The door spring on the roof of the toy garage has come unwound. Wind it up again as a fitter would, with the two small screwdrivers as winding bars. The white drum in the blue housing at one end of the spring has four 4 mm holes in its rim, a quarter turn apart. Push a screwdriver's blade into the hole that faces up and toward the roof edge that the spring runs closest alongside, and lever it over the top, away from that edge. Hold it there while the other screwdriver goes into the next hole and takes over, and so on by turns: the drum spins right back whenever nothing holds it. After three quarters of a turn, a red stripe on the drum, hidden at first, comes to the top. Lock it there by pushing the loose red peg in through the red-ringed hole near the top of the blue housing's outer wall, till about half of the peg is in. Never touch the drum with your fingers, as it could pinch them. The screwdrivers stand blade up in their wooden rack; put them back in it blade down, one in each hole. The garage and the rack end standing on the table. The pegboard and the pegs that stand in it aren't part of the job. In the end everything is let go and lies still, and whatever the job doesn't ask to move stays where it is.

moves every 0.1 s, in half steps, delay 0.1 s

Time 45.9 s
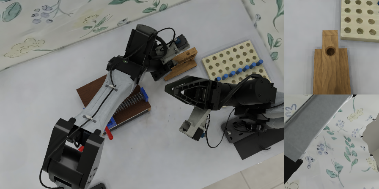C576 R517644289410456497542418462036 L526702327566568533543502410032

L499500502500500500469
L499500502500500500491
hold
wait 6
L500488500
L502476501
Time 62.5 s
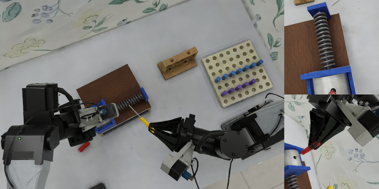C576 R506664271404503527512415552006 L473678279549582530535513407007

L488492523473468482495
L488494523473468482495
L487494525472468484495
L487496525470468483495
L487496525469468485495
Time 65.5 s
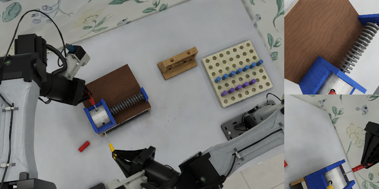C576 R484675256415530542509428569006 L466681293552585502582451470007

R490516524497508501494 L498504506492496499495
R489516526497508501494 L498502504494496498495
R489520526497506501494 L498502504
R491520522
R496522520
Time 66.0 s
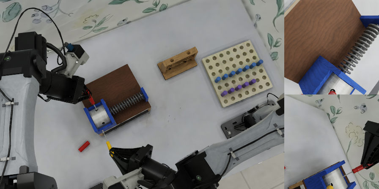C576 R482675258415528544513430570006 L466682294553585499582449474007

R499526517
R500526515
R500526515502502494494
R500526515502502494494
R500526515502502494494
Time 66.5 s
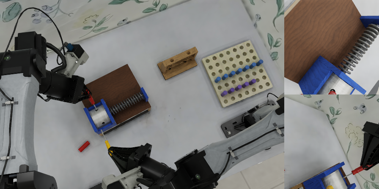C576 R481675258415529544513431571006 L466682294553585499582449475007

R504524512502502494494
R504518506
R503510503
R501506503
hold
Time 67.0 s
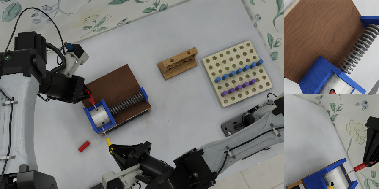C576 R482678260416530545512429570006 L466682294553585499582449475007

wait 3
R501502503
R501504507500502500494
R501504509
R501502509500504500494
R500500504
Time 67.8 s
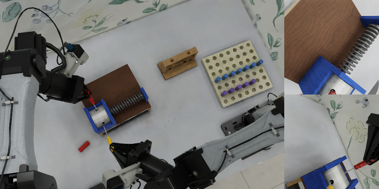C576 R482679261416530545512429570006 L466682294553585499582449475007

hold
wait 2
R501498503
R501496503
R501496503
R499496502
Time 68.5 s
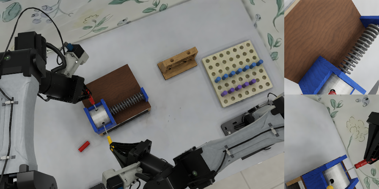C576 R482679261417531546512429569006 L466682294553585499582449475007

R499496502
R500496500
R500496500
R498496499
R498496499
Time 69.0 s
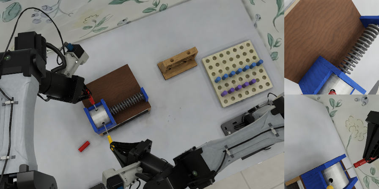C576 R482679261417531547513429569006 L466682294553585499582449475007

R497498501
R496498505497502503494
R495500507
R493502506
R494502504
R496502500
hold
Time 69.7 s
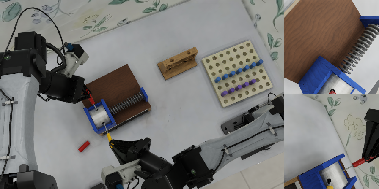C576 R481679263418530548514430570006 L466682294553585499582449475006

R497500497
R497500497
R497500497
hold
hold
hold
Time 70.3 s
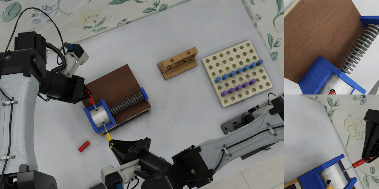C576 R481679263417530548515430570006 L466682294553585499582449475006

R499504497
R499504497
R498504499
hold
hold
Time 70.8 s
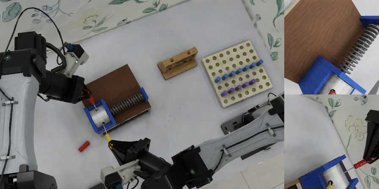C576 R481679262417530547514430570006 L466682294553585499582449475006

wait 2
R498504504499500497494
R497506507
R496506509497500497494
R496508509
R498506506
R498504506
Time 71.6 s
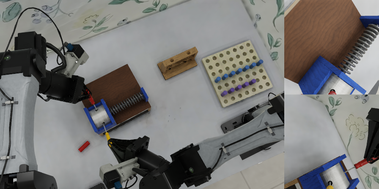C576 R480680264417531547514431571006 L466682294553585499582449475006

R498504506
R498504506
R498504506
R498504506
R498504506
R498504506
R498504506
R498502506
R498504506
R498504506
R498502506
R496506509
R495510513498498499494
R492514518
R492518514500496500494
R497512507
R498510506504494500494
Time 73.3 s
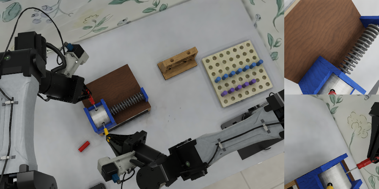C576 R479683267417533546514433573006 L466682294553585499582449475006

R498502504498494499494
R500498506493496497494
R500496506486498496494
R499494508484500498494
R500496506487500499494
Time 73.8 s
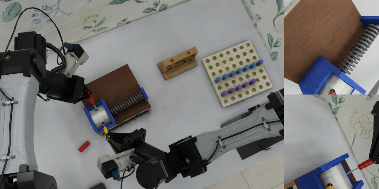C576 R478683268417535543512435575006 L466682294553585499582449475006

R500496506491500501494
R500498504494500500494 L497490507499498502495
L494482515
L489472521
L489472521
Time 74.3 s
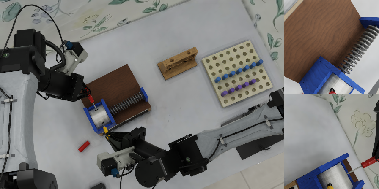C576 R478682268417536543512437577006 L465680295552585499582449475006

L491476518502496501495
L489478515504494502495
L491480511504494502495
L489484511502492501495
L487486510502492501495
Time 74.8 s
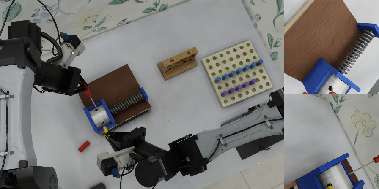C576 R478682268417536543512437577006 L464676298551586501583451474006

L485486511502490501495
L485486509501492503495
L488490508499492502495
L491496505499494502495
L491500505
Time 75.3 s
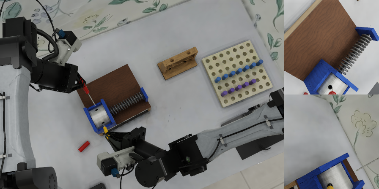C576 R478682268417536543512437577006 L463673299551586504584451476006

L492502503
L492502503
L490502502
L492502503
L493500501
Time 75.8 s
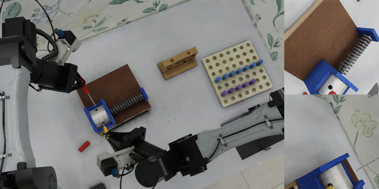C576 R478682268417536543512437577006 L463673299551586504584451477006

R500500504
hold
hold
hold
hold
hold
